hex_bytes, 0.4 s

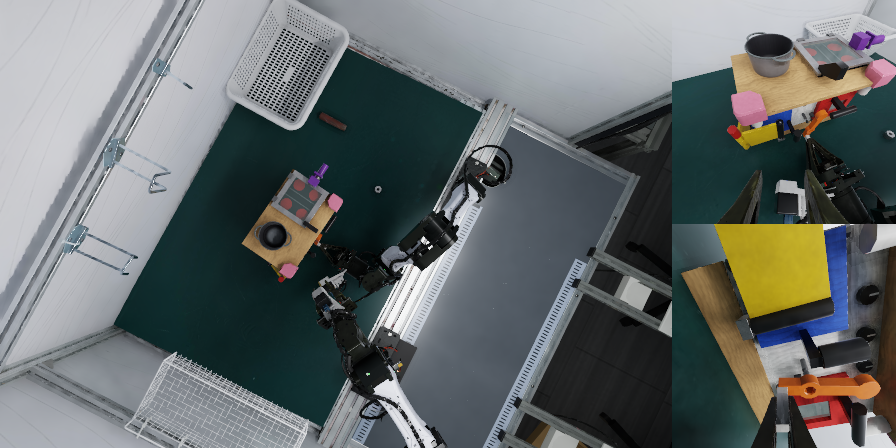R -34 1311 -13, -84 1 55, 14 -97 22, 8. L -33 1153 -123, -50 50 71, 81 0 58, 35. Camera 1378, 0 100 4, 100 0 0

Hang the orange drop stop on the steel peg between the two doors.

7EA81C85A800800800FFF8048007FF8008008009BD
